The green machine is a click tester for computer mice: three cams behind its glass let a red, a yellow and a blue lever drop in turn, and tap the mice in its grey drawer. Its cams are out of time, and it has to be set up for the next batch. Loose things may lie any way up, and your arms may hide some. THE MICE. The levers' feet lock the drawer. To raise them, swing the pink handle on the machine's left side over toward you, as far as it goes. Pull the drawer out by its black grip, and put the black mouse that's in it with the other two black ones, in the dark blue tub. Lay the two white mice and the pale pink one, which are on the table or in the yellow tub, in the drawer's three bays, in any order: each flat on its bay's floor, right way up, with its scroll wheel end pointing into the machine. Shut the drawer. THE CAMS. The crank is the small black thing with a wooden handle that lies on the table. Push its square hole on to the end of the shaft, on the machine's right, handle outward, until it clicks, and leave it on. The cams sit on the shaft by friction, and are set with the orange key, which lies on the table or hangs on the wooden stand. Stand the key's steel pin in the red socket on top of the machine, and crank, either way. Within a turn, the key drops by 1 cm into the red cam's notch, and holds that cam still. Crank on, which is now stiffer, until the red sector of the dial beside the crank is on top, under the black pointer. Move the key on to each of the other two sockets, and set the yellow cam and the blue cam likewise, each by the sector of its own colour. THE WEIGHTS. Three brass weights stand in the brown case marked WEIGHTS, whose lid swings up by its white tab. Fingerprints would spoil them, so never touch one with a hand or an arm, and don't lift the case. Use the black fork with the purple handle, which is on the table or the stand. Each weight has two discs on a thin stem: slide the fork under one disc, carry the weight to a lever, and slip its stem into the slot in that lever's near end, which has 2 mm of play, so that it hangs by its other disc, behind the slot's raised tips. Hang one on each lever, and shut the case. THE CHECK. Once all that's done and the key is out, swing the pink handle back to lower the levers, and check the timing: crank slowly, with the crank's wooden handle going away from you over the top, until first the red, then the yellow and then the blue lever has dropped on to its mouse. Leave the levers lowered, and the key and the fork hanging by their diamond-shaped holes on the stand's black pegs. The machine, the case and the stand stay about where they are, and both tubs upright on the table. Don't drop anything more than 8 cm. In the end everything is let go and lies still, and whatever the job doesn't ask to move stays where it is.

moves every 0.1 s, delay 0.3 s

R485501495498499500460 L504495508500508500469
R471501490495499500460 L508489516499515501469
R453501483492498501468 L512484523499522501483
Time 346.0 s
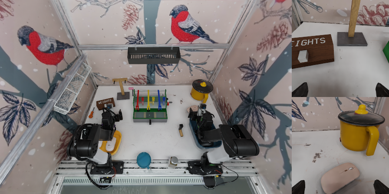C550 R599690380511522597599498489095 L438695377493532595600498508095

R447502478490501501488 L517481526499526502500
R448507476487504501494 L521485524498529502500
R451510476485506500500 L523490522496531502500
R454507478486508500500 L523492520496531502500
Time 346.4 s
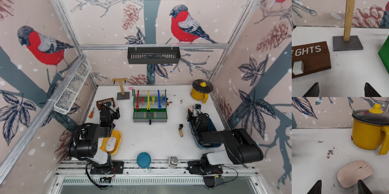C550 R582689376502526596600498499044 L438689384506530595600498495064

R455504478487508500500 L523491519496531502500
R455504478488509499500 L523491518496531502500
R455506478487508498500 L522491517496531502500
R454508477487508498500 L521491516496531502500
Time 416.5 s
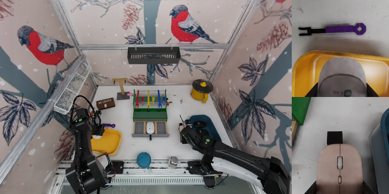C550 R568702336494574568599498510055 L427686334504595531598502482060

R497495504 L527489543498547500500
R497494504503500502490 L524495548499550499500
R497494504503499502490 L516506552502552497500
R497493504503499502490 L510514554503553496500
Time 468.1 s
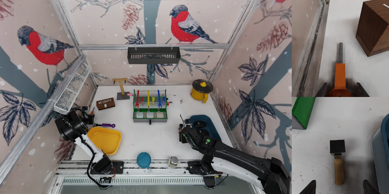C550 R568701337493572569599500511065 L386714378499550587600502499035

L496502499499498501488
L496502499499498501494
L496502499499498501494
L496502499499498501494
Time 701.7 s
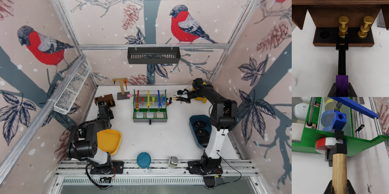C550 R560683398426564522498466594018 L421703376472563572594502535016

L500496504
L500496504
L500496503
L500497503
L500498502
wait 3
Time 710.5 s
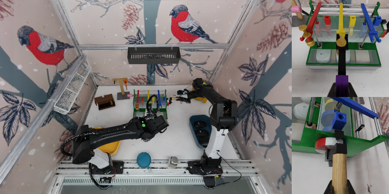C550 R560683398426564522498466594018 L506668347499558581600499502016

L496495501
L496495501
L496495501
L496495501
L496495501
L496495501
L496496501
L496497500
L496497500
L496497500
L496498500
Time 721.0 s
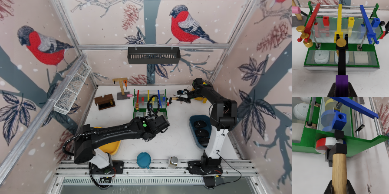C550 R560683398426564522498466594017 L507667347499557582600498502016

L492501495500500503490
L492501495500500503490
L492501495500500503490
L492501495500500503490
L492501495500500503490
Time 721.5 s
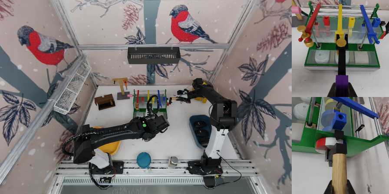C550 R560683398426564522498466594017 L507667347499557582600498502016

L492501495500500503490
L492501495500500503490
L493501496
L496501497
L498501499
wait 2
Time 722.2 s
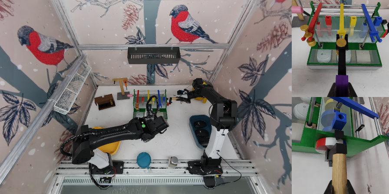C550 R560683398426564522498466594017 L505667346498557582600500502016

L499500503
L500499506
L500499508
L501498509
L502498511
L503498512
L505498509
L506499506
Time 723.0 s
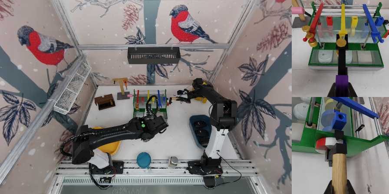C550 R560683398426564522498466594017 L504667347497557582600501503016

L507499504
L507499504
L507499504
L507499504
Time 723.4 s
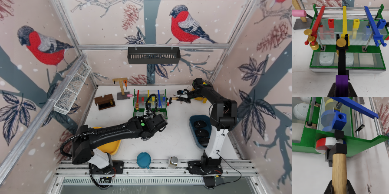C550 R560683398426564522498466594017 L504667349497557582600501503016

L507499504
L506499504
L506500504
L506501502
L505502501
L505502501
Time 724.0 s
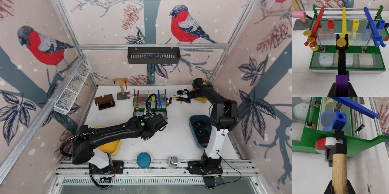C550 R560683398426564522498466594017 L504666349497556583600501503016

L505502501
L505502501
L505502501
L505502501
L504501501
L503501501
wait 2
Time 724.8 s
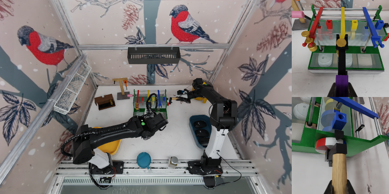C550 R560683398426564522498466594017 L505667349498557582600501502016

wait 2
L501500502
L501501505
L502501507
L502501507
L502501507
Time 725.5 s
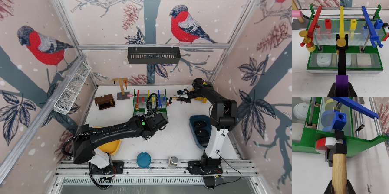C550 R560683398426564522498466594017 L506667350498557582600500502016

L502500507
L501500505
L502500503
hold
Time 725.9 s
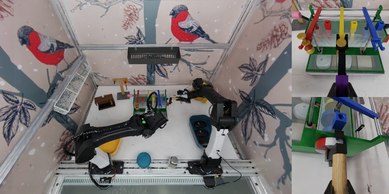C550 R560683398426564522498466594017 L506667353498557582600501502016

hold
hold
hold
hold
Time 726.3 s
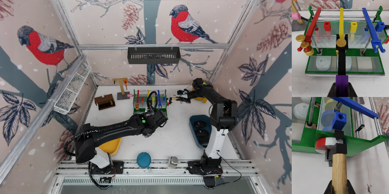C550 R560683398426564522498466594017 L506668353498557582600501502016

L500500503
L500500506
L500502508
L501503508
L501506505
L501508503
L500509500
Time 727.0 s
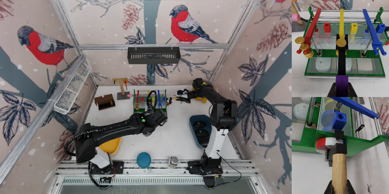C550 R560683398426564522498466594017 L506668356498557582600500502016

L500512499
L499515498
L498516498
L498514498
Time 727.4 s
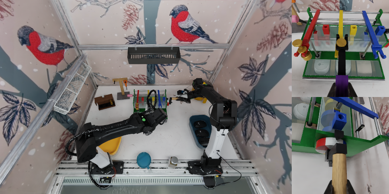C550 R560683398426564522498466594017 L506668357499557582600499502016

L498512498
L498510498
L498510497
L498510497
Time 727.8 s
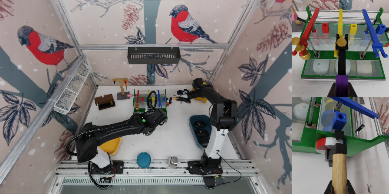C550 R560683398426564522498466594017 L506669357499556583600499502016

L498510497
L498510497
L498510497
L498508498
L499506498
L499504498
L499504498
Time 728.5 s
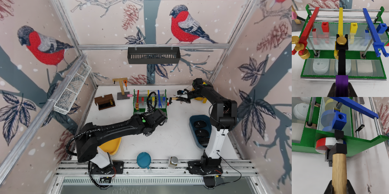C550 R560683398426564522498466594017 L506671357499556583600499502016

L499504498
L499504498
L499504498
L499504498
L499503498
L499503498
L499502499
L499502499
L499502499
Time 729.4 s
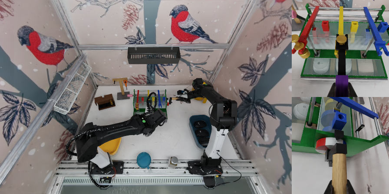C550 R560683398426564522498466594017 L506672357498557582600500502016

L499502499
L499502499
L499502499
L500502499
L499502499
L500502499
L499501499
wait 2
L498501493
L497501487
L496499478
L496495470
L490490458500498499490
L484488450501497498490
L457490465501491499490
L432494485502487500490
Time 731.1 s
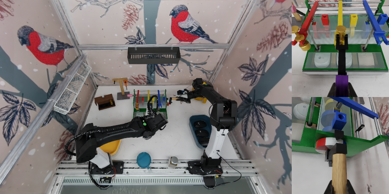C550 R560683398426564522498466594017 L507673349500559581600502499016

L415499502502484501490
L414499507502484501490
L422502511502486500490
L429506514501489501490
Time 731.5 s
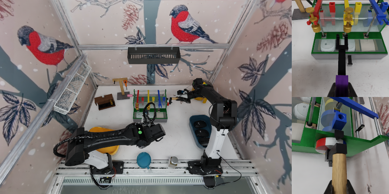C550 R560683398426564522498466594017 L490673340494560580600500507016

L437514520500492502490
L446517525499495501490
L457519532500498500490
L465520537500500499490
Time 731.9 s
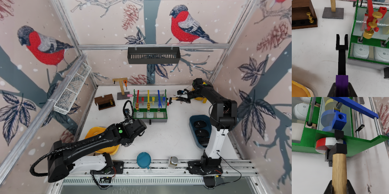C550 R560683398426564522498466594017 L467676343482560578597500523016

L472519542502502498490
L476518546503503497490
L477518549505503497490
L477516551506503497490
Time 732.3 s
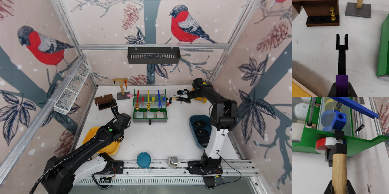C550 R560683398426564522498466594017 L447688353471564572594504534016

L479513551508503497490
L480511552509503497490
L487506548510503498490
L493502546510504498490
